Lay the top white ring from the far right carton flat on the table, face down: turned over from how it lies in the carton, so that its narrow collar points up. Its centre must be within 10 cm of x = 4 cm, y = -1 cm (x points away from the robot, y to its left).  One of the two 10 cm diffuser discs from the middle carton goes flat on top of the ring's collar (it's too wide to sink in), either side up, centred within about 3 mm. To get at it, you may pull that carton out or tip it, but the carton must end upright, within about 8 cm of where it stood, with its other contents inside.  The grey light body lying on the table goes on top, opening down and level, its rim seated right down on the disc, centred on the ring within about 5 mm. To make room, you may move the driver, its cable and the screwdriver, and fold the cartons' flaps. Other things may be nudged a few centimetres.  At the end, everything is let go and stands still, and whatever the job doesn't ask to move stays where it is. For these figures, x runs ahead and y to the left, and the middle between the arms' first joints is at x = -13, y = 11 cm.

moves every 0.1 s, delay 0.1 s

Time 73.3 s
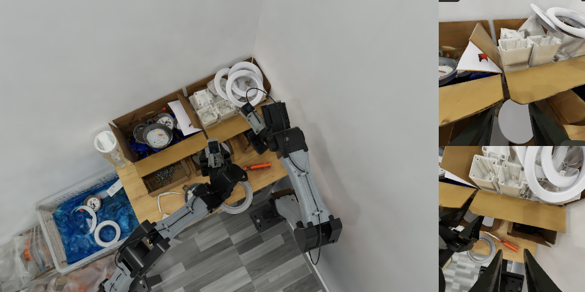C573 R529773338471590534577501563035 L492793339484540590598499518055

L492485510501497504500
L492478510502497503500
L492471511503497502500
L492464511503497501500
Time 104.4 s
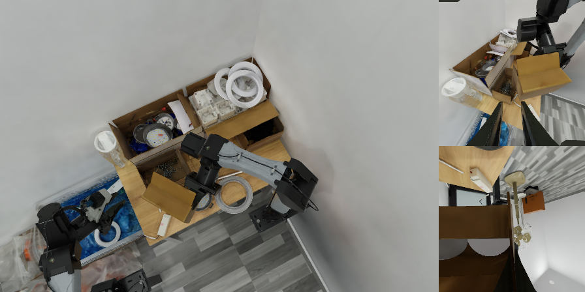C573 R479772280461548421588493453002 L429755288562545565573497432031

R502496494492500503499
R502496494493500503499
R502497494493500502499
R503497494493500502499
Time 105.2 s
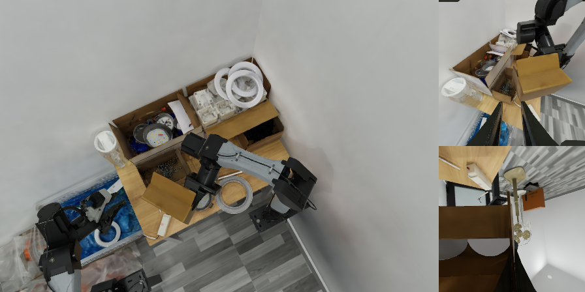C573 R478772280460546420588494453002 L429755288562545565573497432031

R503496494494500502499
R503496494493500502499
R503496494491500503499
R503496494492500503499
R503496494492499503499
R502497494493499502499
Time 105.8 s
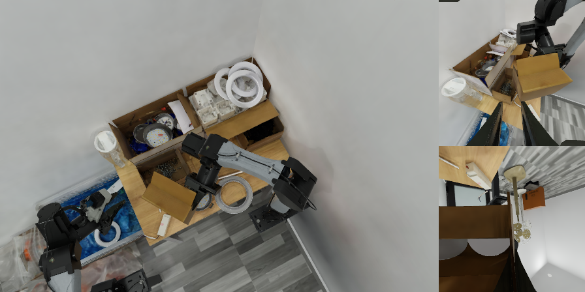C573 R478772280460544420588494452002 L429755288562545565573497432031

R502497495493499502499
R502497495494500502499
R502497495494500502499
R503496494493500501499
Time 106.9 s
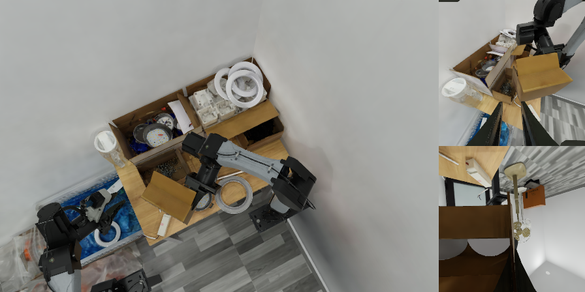C573 R478772280459542419588495453002 L429755288562544565573498432031

R503497494493500501499
R503497494493500501499
R503497494493500501499
R503497494493500501499
R503497494492500502499
R503497494491500502499
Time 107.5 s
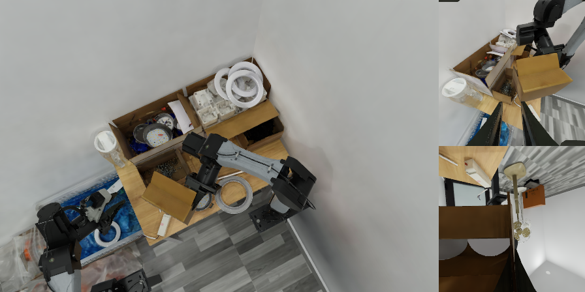C573 R479772279459541418588494453002 L429755288562544565573498432031

R501496496493500503499
R500496497494500503499
R501498497495500502499
R501498497495500501499
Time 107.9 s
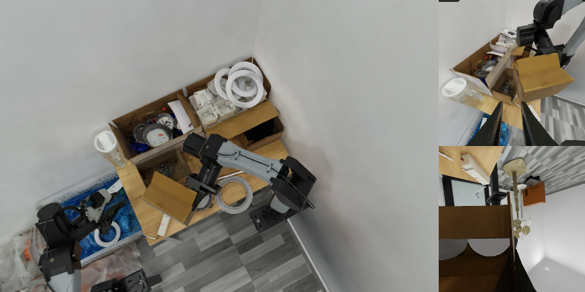C573 R478771279458538418588494453002 L429755288562544565573498432031

R502498497495500501499
R501498497495500501499
R501499497495500501499
R501499497495500501499
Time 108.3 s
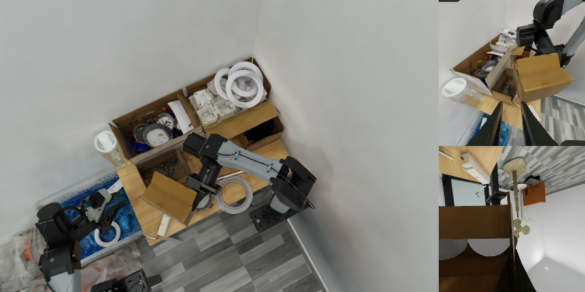C573 R478771279458538417588494453002 L429755288562544565573498432031

R501499497496500501499
R502499497496500501499
R502498497495500500499
R502498497494500501499
R501498497494500502499
R501498497494500502499
R502498496494500501499
R502498497495500501499
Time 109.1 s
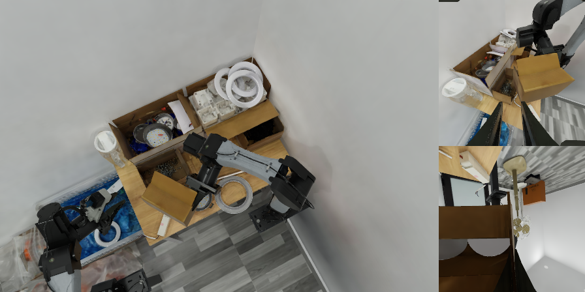C573 R478771279458537417588495453002 L429755288562544565573498432031

R502499497495500501499
R501499497495500501499
R501499497495500501499
R501498497495500501499
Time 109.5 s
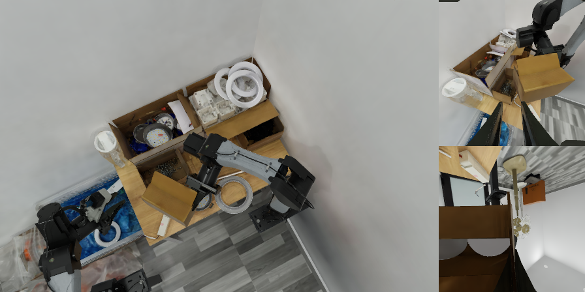C573 R478771279458536417588495453002 L429755288562544565573498432031

R501498497495500501499
R501498497495500501499
R502498497494501501499
R502498497493501502499
R502498497494500501499
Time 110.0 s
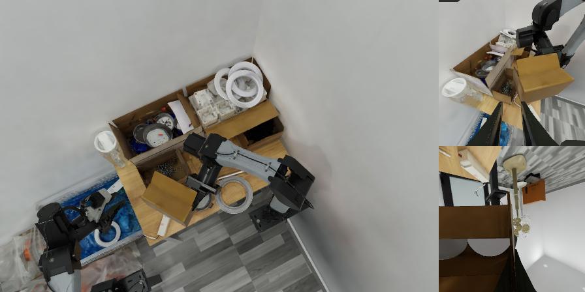C573 R479772279458535416588494453002 L429755288562544565573498432031

R501497497494500502499
R500497497495500502499
R500497498496500502499
R500497498496500502499
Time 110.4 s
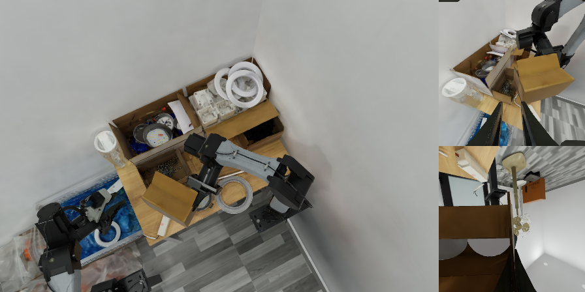C573 R479772279458534416588494453002 L429755288562544565573498432031

R500497498496500502499
R500497498496501501499
R500497498496501501499
R501497497495501501499
R501497497494501501499
R501496497493501502499
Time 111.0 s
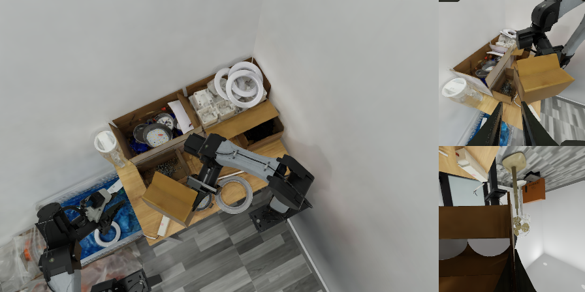C573 R479772279458534416588494453002 L429755288562544565573498432031

R501496498494501502499
R501497498494500502499
R501498498495500501499
R500498498495500502499
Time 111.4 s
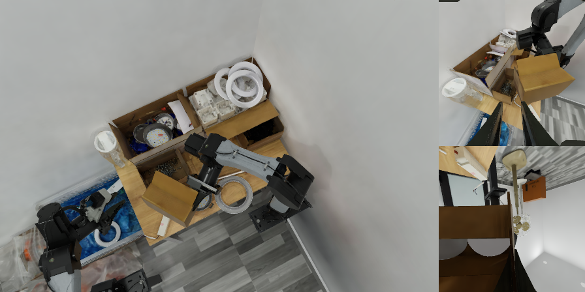C573 R479772279458532415588493453002 L429755288562544565573498432031

R500496498496501502499
R500496498496501502499
R501496497496501501499
R501496497496501501499
R501496497494501502499
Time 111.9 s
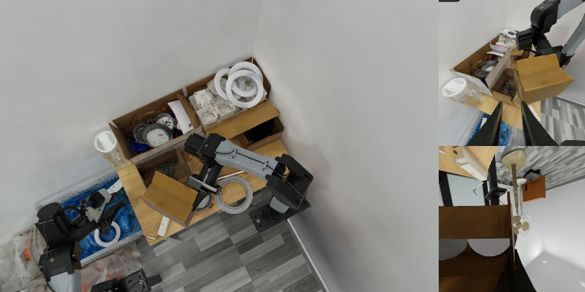C573 R479772279458532415588494454002 L429755288562544565573498432031

R501496497493501502499
R501496497493501502499
R501496498494501502499
R501497498495500502499
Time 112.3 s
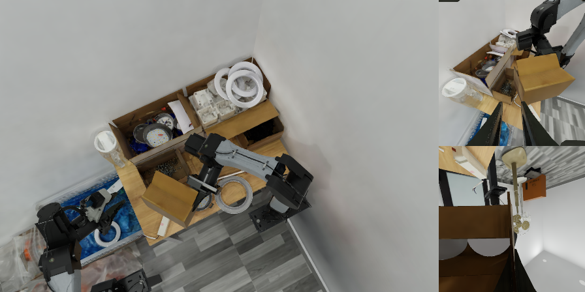C573 R479771279457530415588494453002 L429755288562544565573498432031

R501498498495500501499
R500498498496500501499
R500497498496501502499
R500496498496501502499
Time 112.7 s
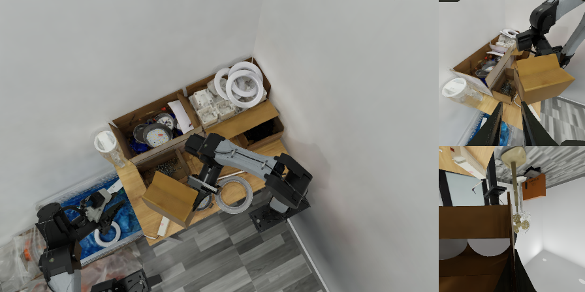C573 R479772279457530415588493454002 L429755288562544565573498432031

R500496498496501501499
R500496498495501502499
R500496498494501502499
R500496498494501502499
R500497498494501502499
R500497498495501502499
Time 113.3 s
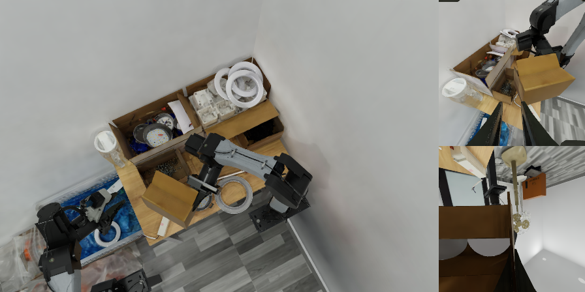C573 R479771279457529414588494453002 L429755288562544565573498432031

R501498498495501502499
R501498498495501501499
R501498498495501501499
R501497498495500502499
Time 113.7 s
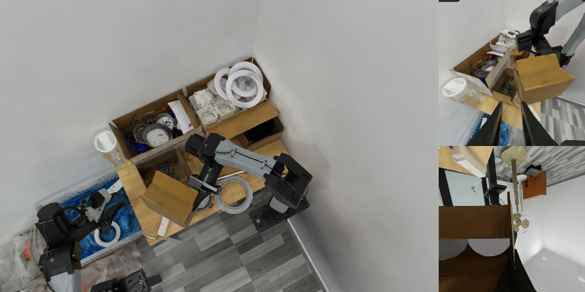C573 R479771279457528414588493453002 L429755288562544565573498432031

R501497498496500502499
R500497498496501502499
R499497499496501502499
R500497498496501501499
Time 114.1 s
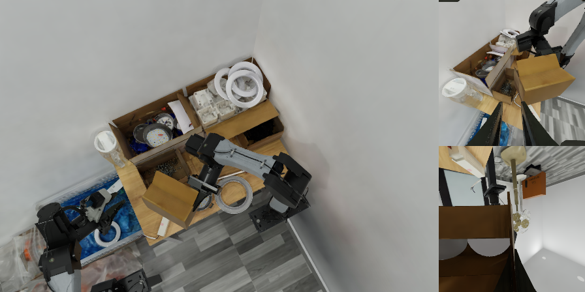C573 R479772279457528414588494454002 L429755288562544565573498432031

R500496498496501501499
R501496498496501501499
R501496498496501501499
R500496498496501501499
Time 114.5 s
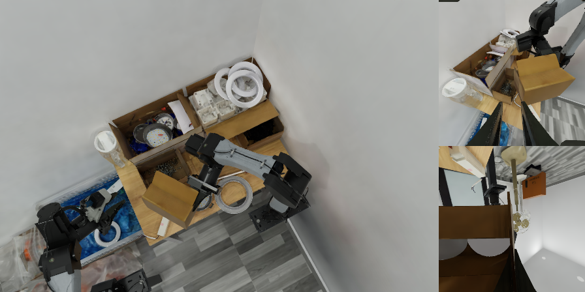C573 R479772279457528414588494454002 L429755288562544565573498432031

R500496498496501501499
R500496498493501502499
R500496498491501503499
R500496498492501504499
R500496499494501504499
R500496498495501503499
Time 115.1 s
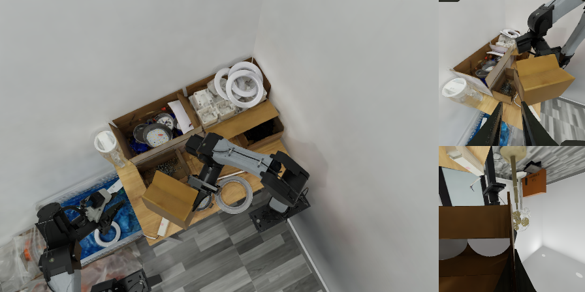C573 R479771279457525413589493454002 L429755288562544565573498432031

R500497498495501502499
R500497498495501502499
R500497498495501502499
R500498499495501501499
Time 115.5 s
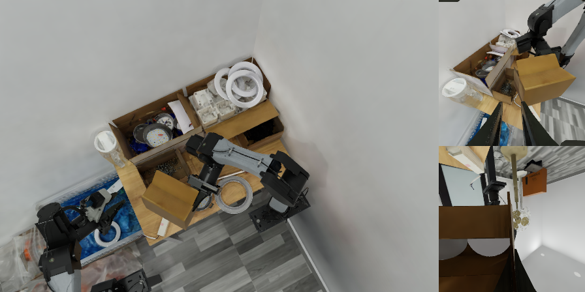C573 R479771279456524413589494454002 L429755288562544565573498432031

R500498499495501501499
R500498499496501501499
R500497499496502502499
R500497498496502501499
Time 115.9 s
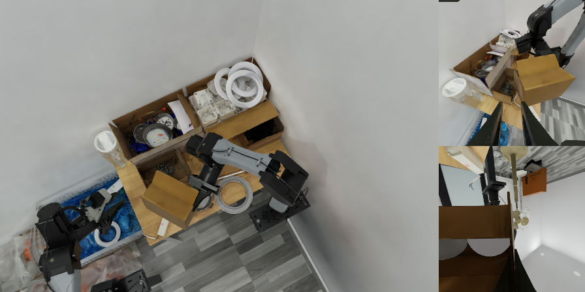C573 R479772279457524413589494454002 L429755288562544565573498432031

R501496498493502502499
R501494498491502503499
R501494498492501503499
R499497499494501504499
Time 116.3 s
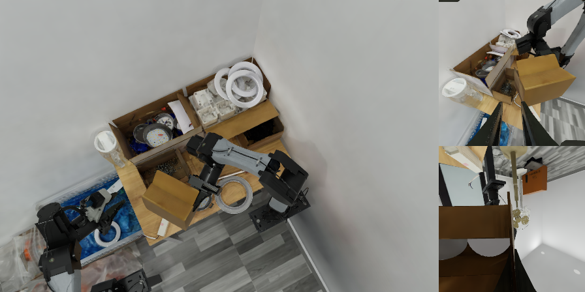C573 R479771279456521412588492454002 L429755288562544565573498432031

R499497500496501504499
R499496500496502504499
R499496500496502502499
R499496499496502502499
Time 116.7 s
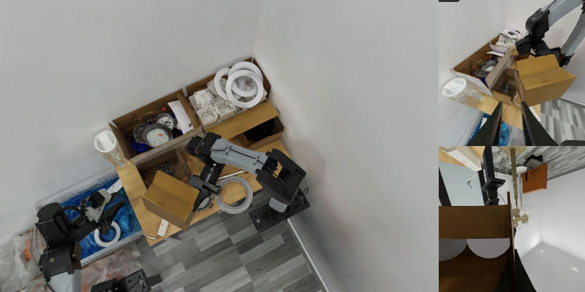C573 R479771279456519412589493454002 L429755288562544565573498432031

R499496499496502502499
R500496499496502501499
R500496499495502501499
R500496499495502501499
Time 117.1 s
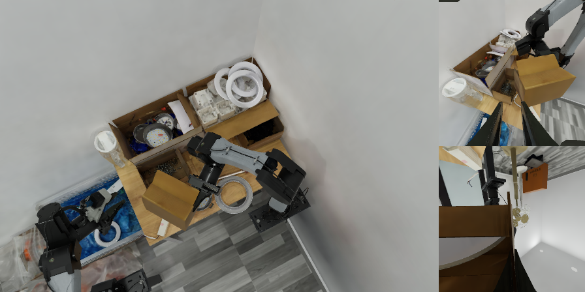C573 R479771279456519412589494454002 L429755288562544565573498432031

R500496499496502501499
R500497499496502501499
R500497499496501500499
R500496499496501500499
R500497499496502501499
R499497499497502502499
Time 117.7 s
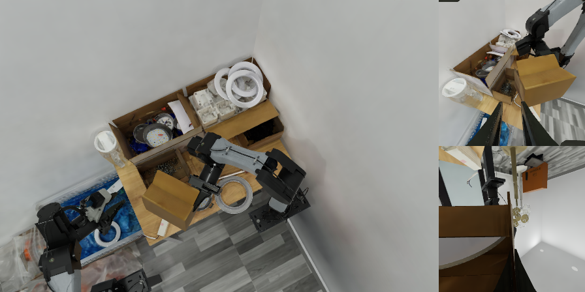C573 R479771279456519412589493454002 L429755288562544565573498432031

R500496499496501501499
R501495498495501500499
R500496499496501501499
R498496500497502502499
